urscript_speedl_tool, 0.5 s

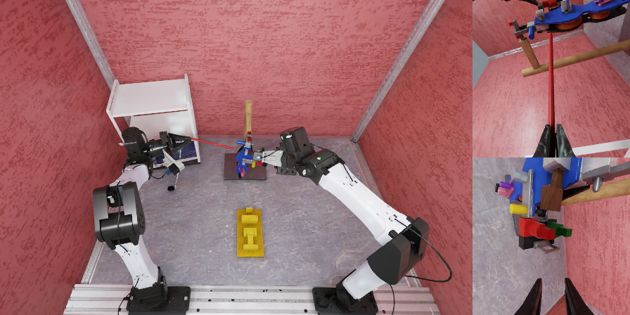R 153 624 515, -19 69 70, 9 -70 71, 24. L -174 613 582, 93 0 36, -9 96 25, 6. Camera 901, 1 77 63, 100 -1 0

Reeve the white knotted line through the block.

speedl(in_tool([0.000, 0.000, 0.000, 0.00, 0.00, 0.00]), a=5) # right
rq_move(189) # right
speedl(in_tool([0.011, 0.003, 0.016, 0.00, 0.00, 0.00]), a=5) # left
rq_move(255) # left
